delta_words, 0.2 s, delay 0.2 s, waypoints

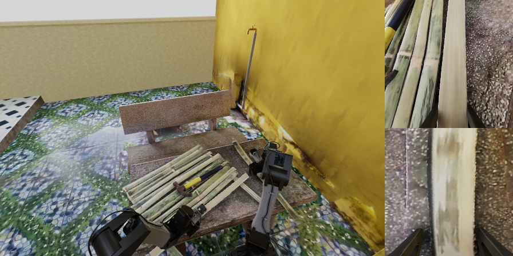R 394 884 764, -15 90 40, 94 1 34, 69. L 18 869 456, 48 61 63, 63 27 -73, 32. Camera 901, 0 59 81, 100 0 0

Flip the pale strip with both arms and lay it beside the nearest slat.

R right 1 up 1 away 1 tipaway 1 cw 1 close 42 L near 1 tipaway 0 open 7
